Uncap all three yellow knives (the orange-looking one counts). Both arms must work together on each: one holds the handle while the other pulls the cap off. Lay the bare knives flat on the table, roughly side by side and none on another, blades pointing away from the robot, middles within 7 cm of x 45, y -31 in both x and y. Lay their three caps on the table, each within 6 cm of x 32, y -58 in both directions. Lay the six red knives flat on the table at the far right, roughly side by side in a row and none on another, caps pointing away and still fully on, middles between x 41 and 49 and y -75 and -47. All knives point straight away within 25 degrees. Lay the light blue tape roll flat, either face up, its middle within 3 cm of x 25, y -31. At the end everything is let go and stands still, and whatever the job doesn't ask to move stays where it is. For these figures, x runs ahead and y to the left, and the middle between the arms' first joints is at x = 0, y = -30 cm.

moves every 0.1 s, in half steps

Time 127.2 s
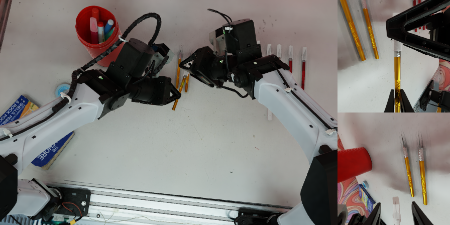C579 R510666311434571524566570473043 L505665293572569504568430478007

L504498500
R500500500498500500460
R500500500498500500460
R500500500500500500479
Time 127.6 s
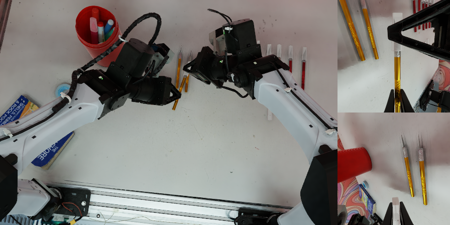C579 R510666311434572524566570473009 L505665293572569504568430478007

R500500500500500500492
R500500500500500500492
R500500500500500500492
R503498508502502500492 L501502494498502500493
R506496513504502498492 L501504488494504501493
R511492525508504497492 L497510478490506501493
R514490535512508497492 L496514468486506504493
R517486542516508496492 L495520460482508504493
R518482550520510496492 L494524450479510507493
R524480562524512495492 L493526444477510507494
R525476570524512495492 L491528441475512507494
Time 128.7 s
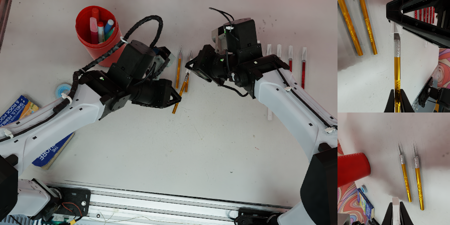C579 R512668315438573528568569473009 L506665289572570499568430479007

R520472564520508498492 L490528453479510507494
R513468561518504500492 L487526463483506506493
R510468547516502502492 L486526471485504508494
R510476533512502501492 L485526480489502509493
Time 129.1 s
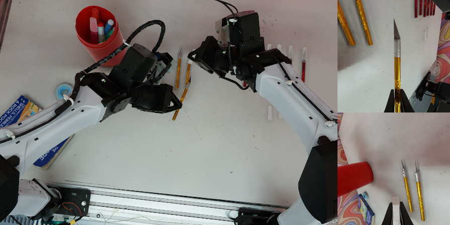C579 R514666320439571534567570475009 L506666286572569493567428480007

R509480521510500501492 L486524484491500509493
R506482519508500501492 L486524488491500509493
R506482519508500501492 L486522488491500509493
R506482517508500499492 L486522488491500509493
R508482517508500499492 L487522490493500509493
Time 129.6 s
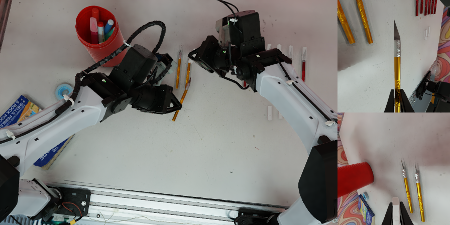C579 R514666321439571534567570475009 L506666285572569493567429480007

R508482517508500501492 L487522490493500507493
R506482517508500501492 L487522490493500507493
R506482517508500501492 L487522490493500507493
R506482517508500501492 L487522492493500507493
R506482517508500499492 L487522492493500509493
R508482515508500499492 L487520492493500507493
R508482515508500499492 L489520493495500507493
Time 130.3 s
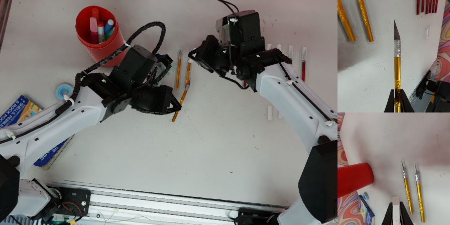C579 R514666321439571535567570475009 L506666285571570492567429481007

R506482515508500501492 L489518493495500507493
R506482515506500501492 L489518493495500507493
R506482515506500501492 L489518493495500507493
R506482515506500501492 L489518493495500507493
R506482515506500501492 L489518493495500507493
R506482515506500501492 L489518495495500507493
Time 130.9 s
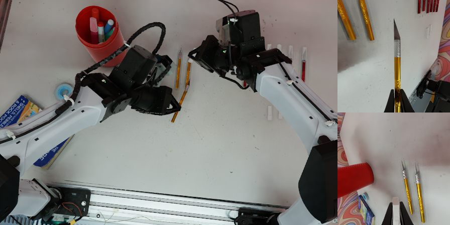C579 R514666321439571535567570475009 L505667284571570491568429481007

R506482515506500501492 L492516497497498504493
R506482515506500501492 L494512499
R506484513506500499492 L496512500
R503488510 L499506504
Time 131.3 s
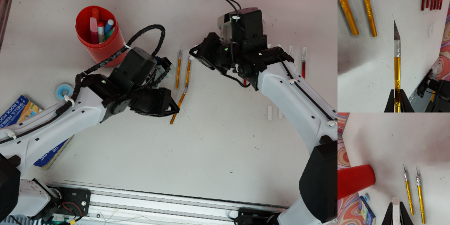C579 R514665323439570536567571476009 L504668283570571490569430482007

R500494504 L499506506
L499506506
L499506506
L499506504
L499506504
L500506504
L500504504
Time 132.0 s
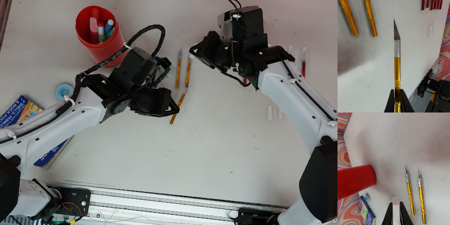C579 R514664323439570537567571477009 L504668283570571490569430482007

L499504506
L499504506
L499504506
L500504504
R520502483497496494492 L496504519503496512493
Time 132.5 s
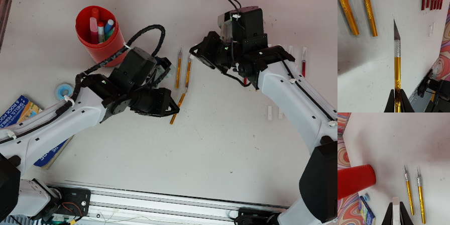C579 R515664323439571536568570477009 L504668283570571490569430482007

R541506469494494487492 L494506533508494519493
R575508440489490473492 L489504560514488533493
R601506417483486462492 L487502576521486542493
R620500393480482454492 L480504585524484549493
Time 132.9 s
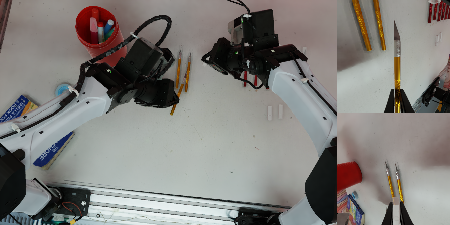C579 R526667317448580530577559476009 L504667291561580498578440481007

R630498377478480450492 L474510582523482556493
R635506367475478447492 L467518579523482560493
R636514362471476445492 L463522575521482560493
R633524365471476445492 L460534571524482562493
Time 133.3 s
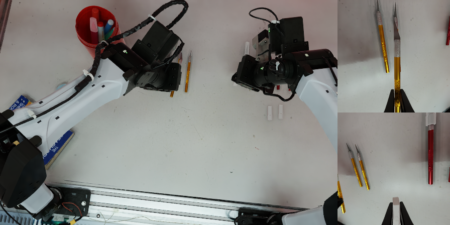C579 R546667303467593518591536478009 L503669304540591511591463482007

R629528367471476445492 L460540569524480562493
R605550386472478449492 L464552553523480560493
R583564407474478455492 L469558540523480556493
R554568435479482462492 L471548528519484544493
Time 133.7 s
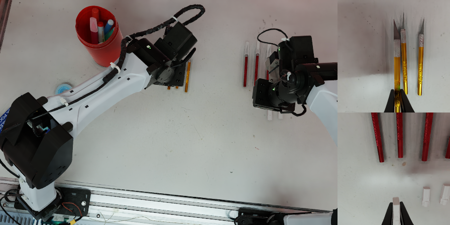C579 R561674289489599504598512485009 L500678310515597521598489484007

R537568455484486470492 L477536523516486532493
R523556473491492479492 L481520523515488520493
R512550480494496487492 L487512524512488513493
R504530483495498493492 L492506519509492509493
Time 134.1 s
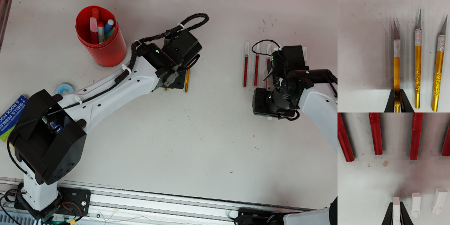C579 R565682286498600500599502488009 L498682311505597525599498487007

R500518486 L496506515507492507493
R498512482 L498502514507494505493
R498510480494498499492 L498500514507494505493
R497508478494498499492 L500500514506494503494
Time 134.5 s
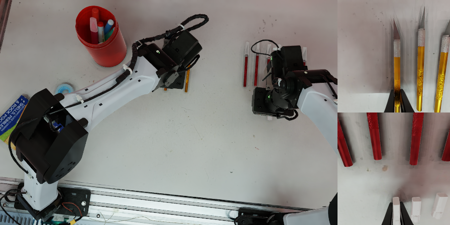C579 R565683287499600501599501488009 L498682311504597525599499487007

R497508478494498499492 L500500514506494503493
R497510476494498499492 L500500514506494503494
R497510476494498499492 L500500514506494503494
R497510476494500499492 L499500512507494505494
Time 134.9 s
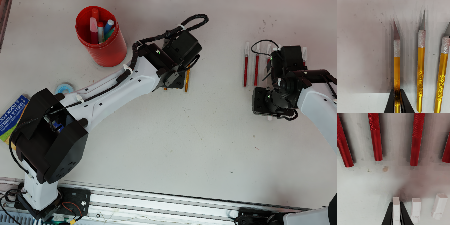C579 R565683287499600502599501489009 L498683312504597526599499488007

R497508476492500499492 L499498512506496503494
R497508476492500499492 L499498508504496503494
R497508474492500499492 L499496506
R497508474492500499492 L501496506
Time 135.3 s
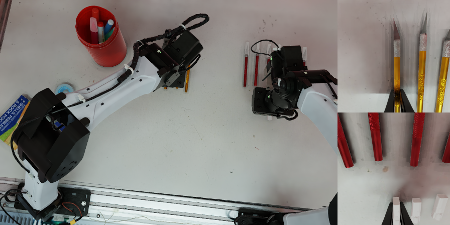C579 R565683287499600502599501489009 L498682312503596527599500489007

R497508474492500499492 L500498504
R497508474492500499492
R497508474492500499492
R497506476494500499492
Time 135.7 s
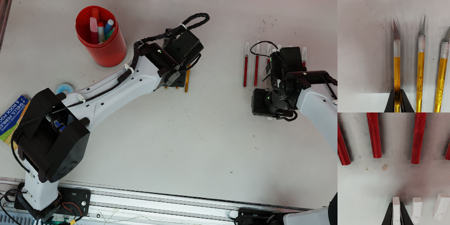C579 R565684286499600501599501489009 L498682313503596528599500490007

R498504482
R499500488
R499500488
R499500488
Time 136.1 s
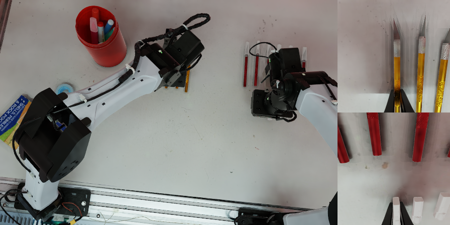C579 R565684286500600500599501489009 L498682313502596528599501490007

R499500488
R499500488
R499500488
R499500490
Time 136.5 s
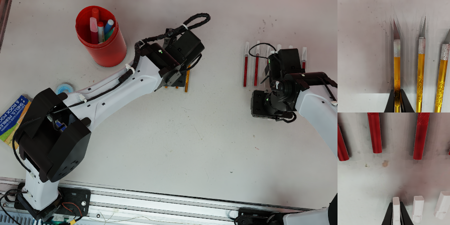C579 R565684285500600500599500490009 L498682313502596529600501490007

R501500492
R501500494
R501500494
R501500494496500500515 L500500500500502498515
R501500494496500500515 L500500500500502500515
R499500494496500500512 L500500500500502500512
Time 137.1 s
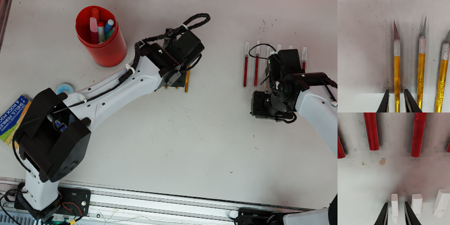C579 R566684284501600499599499489023 L498682313502596528600501490020

hold
hold
hold
R498482498 L498478498
R500462498 L498456498
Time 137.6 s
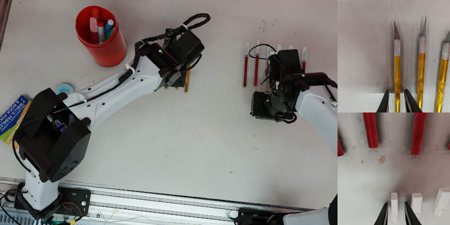C579 R566684283501600497599499489023 L498682313501596528600502490020

R507442491500500502511 L475432473498502498500
R515424494506500501511 L452414450496504499500
R529416486510500503522 L417422411494506499514
R540418481510500501516 L396436390492508499514
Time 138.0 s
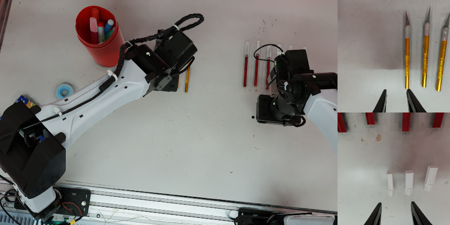C579 R567676279501600496599499489045 L490673305501596527599502489030

R549426474508500501524 L384466375490508499519
R548434468506498501517 L386484375488508499512
R548438464504496501525 L385494381488508499520
R547440460504496501516 L386494389490508497515
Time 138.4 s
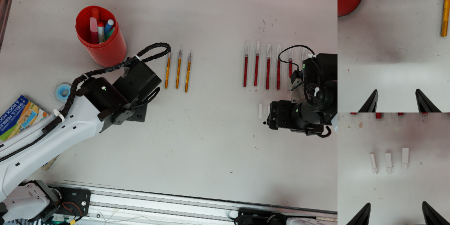C579 R575666273500600497599499487076 L471670285499598521599504485056

R544444462504496500520 L376494408490508497521
R540448465504494500512 L368496424490510497514
R526462481504494500507 L364498476488510499507
R515476494504494500500 L363502517486514500500
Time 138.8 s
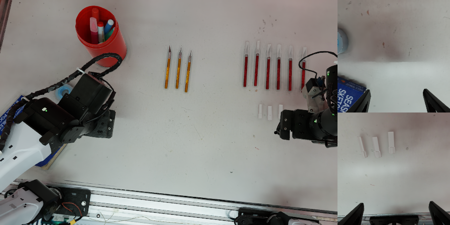C579 R580661267500600495599500488092 L448668278499598518599503487073

R509482507506496499500 L379508563486518500500
R508484513508498499500 L398512587486524500500
R508484515510498499500 L425520594490528497500
R508484517510498499500 L441524594493528495500
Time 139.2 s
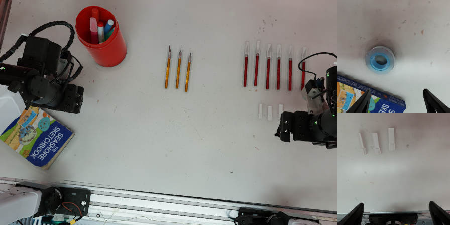C579 R580661266500600494599500489092 L428672292496600509599505485073

R508484517510498501500 L458530572497524494500
R508484517510500501500 L471532558499520494500
R508484517510500499500 L486518536503516494500
R508484517510500499500 L498506520505510493500
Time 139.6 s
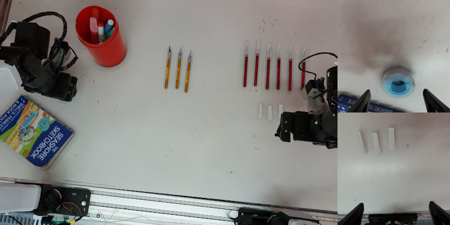C579 R580661266500600494599500489092 L423677299497600506597505477073

R508484517510500499500 L506494513505508493500
R508484517510500499500 L507492509505504493500
R508484517510500499500 L507494507505502493500
R508484517510500499500 L507496505503502494500
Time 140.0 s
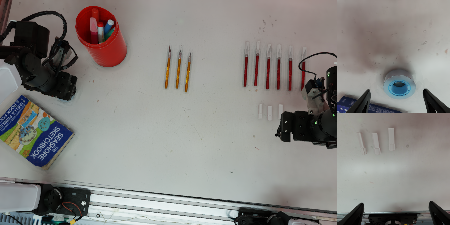C579 R580660266500600495599500489092 L423677300497600507597505475073

R508486517510500499500 L507496505503502494500
R508488513508500499500 L506496503503500494500
R503492510506500499500 L506496503503500492500
R503496508 L506496503503500492500
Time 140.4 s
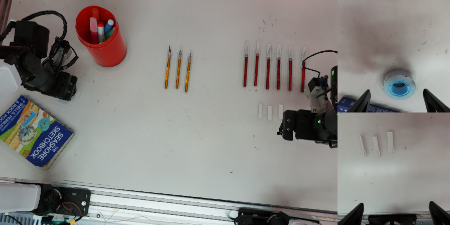C579 R580659267500600496599500489092 L423677300497600507597505475073

R503496508 L506496503503500494500
R503496508 L506496503503500494500
R501496508 L506496503503500494500
R501496508 L506496503503500494500
R501496508 L506496503503500494500
R501496508 L506496503503500494500
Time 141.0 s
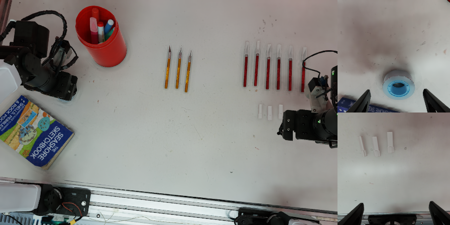C579 R581659267500600497599500489092 L423677300498600507597504475073

R501496508 L504496503503500494500
R501496506 L502496502
R500498504 L500496500
L500496500
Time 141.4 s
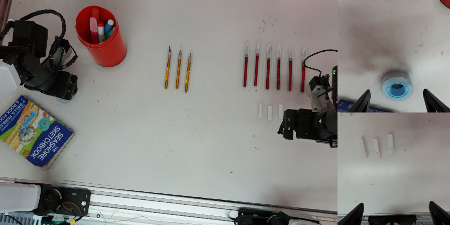C579 R581659268500600498599500489092 L423677301500600508597502475073

hold
L500496500
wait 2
L500496500
L500502498498500500500
L500508496
L499512494496500500500
L499518492492500501500
L499522490490500501500
L499526488488500501500
L499526488488500501500
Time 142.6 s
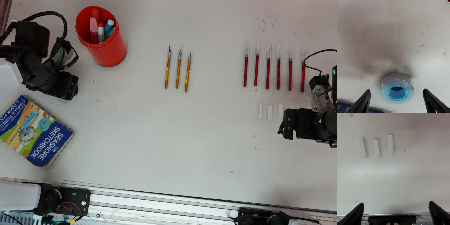C579 R581659268500600499599500489092 L423679300500600505597501475073

L499524488490500501500
L499524488490500501500
L499524488490500501500
L499526488488500501500
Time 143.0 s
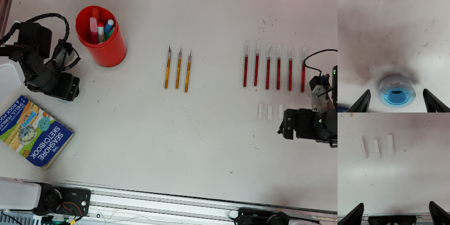C579 R581659268500600499599500489092 L423681300500600502597501475073

L498526486488500501500
L498526486488500501500
L498524486488500501500
L498524486488500501500
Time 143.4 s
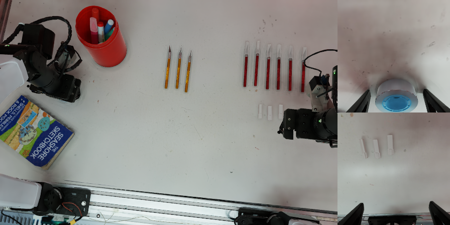C579 R581659268500600499599500489092 L423684299500600499597500475073

L498526486488500501500
L498528484488500501500
L500500500500500500500
hold
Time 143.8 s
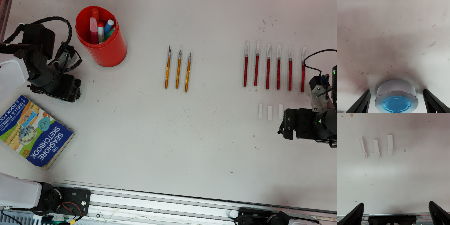C579 R581659268500600499599500489092 L423684299500600498597499475073

L500498500
L500498500
L500498498
L500496500
L500494498
L500494500500500500460
L500494500500500500460
L498494498500500500460
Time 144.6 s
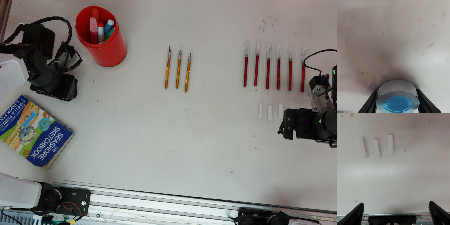C579 R581659268500600499599500489092 L424684299500600498597499475052

L498494498500500500460
L498494498500500500460
L500494498500500500460
L500472498
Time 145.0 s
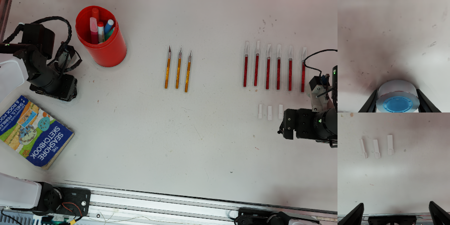C579 R581659268500600499599500489092 L423684299500600498597499475052

L500450500
L508424487
L518410470
L547426422
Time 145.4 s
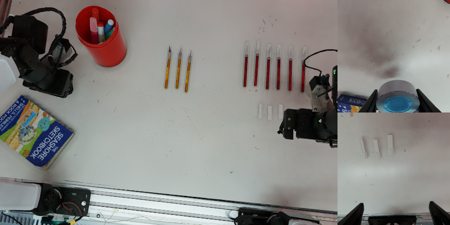C579 R581659268500600499599500489092 L425673299500600502597500474052

L573448386492500501490
L599478367490498501490
L608500364488494503490
L623508398488488503490
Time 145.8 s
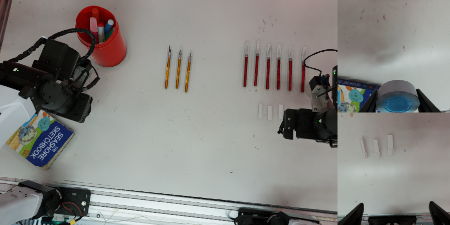C579 R581659268500600499599500489092 L442667281501600502594500467052

L632510429492484503490
L640508463494480503490
L647504486497478504490
L652502504499478504490
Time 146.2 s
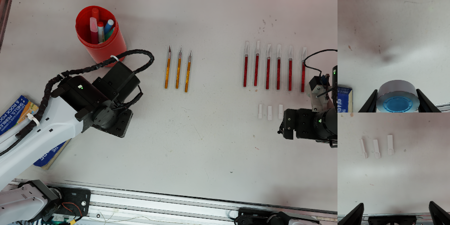C579 R581659268500600499599500489092 L467668275501600500594499467052

L652502508500480504490
L646506504499482504490
L639512503497484506490
L613536498497486508490
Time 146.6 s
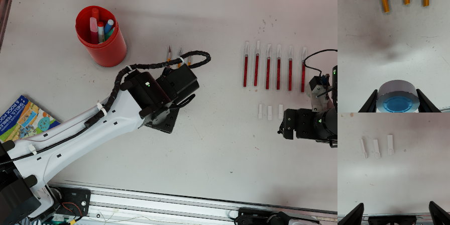C579 R581659268500600499599500489092 L495668277503600501595497470052

L586558495495488509490
L543574491495490511490
L524576497497490508490
L512560501500492504490
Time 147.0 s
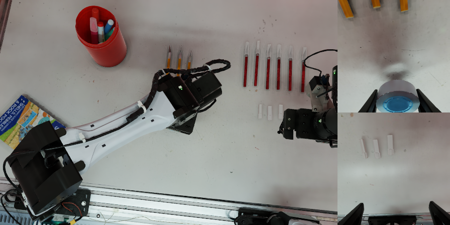C579 R581659268500600499599500489092 L503677277501600499596499473052

L506550499500494504490
L499540494
L495534493499498506490
L493528489499498508490
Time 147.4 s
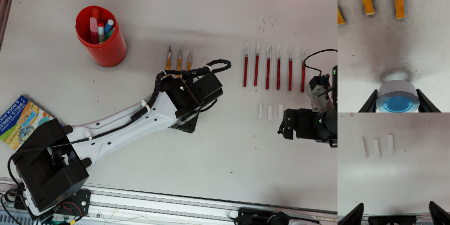C579 R581659268500600499599500489092 L505680278502600500597498474052

L491526489499498508490
L491524489499498508490
L489524489497498508490
L489524489497498508490
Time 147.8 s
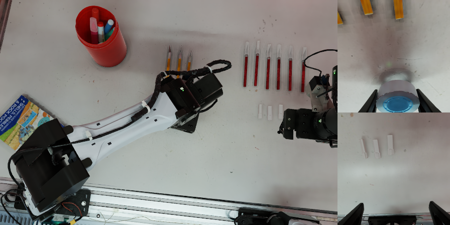C579 R581659268500600499599500489092 L505680278503600500597497474052

L489524489497498508490
L489524489497498508490
L489524489497498508490
L487524490497498508490
L489522489497500508490
L493516493499500506490
L496508497
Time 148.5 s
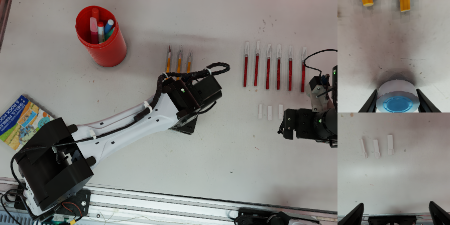C579 R581659268500600499599500489092 L504682277501600499597499475052

L496506497
L496506497
L496506497
L496506497
L496506497
L496506499
L496506499
L494504501
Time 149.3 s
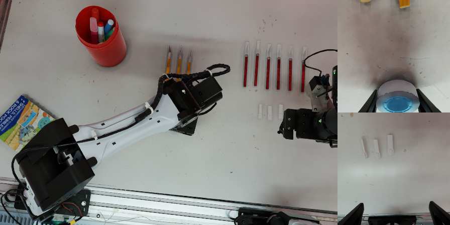C579 R581659268500600499599500489092 L504682276500600499597500475052

L494504501
L496502502
L496502502
hold
L498500502502500502524
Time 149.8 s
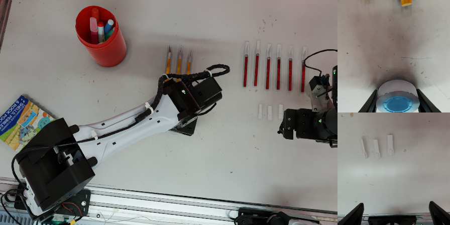C579 R581659268500600499599500489092 L504683276500600499597500475052

L498502502502500502524
L498502502502500502521
hold
L496502502
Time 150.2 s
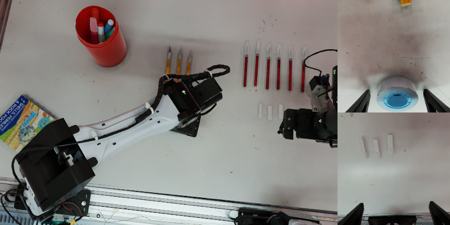C579 R581659268500600499599500489092 L504683276500600499597500475074

L496502502
L496480502
L496456502
L471434497
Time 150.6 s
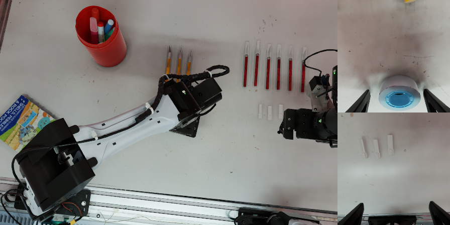C579 R581659268500600499599500489092 L503682276498600498597501475074

L449414494
L406398485502500498510
L373392479502500498510
L358398477502502500511
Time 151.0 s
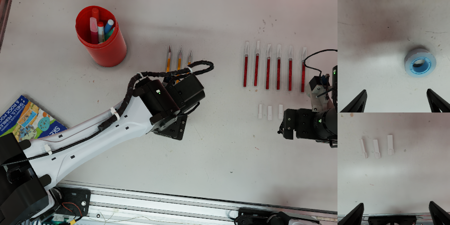C579 R581659268500600499599500489092 L490670273499600499597501477085

L364408474502504500506
L390430477500506502506
L409446479498506502500
L444466487498506502500
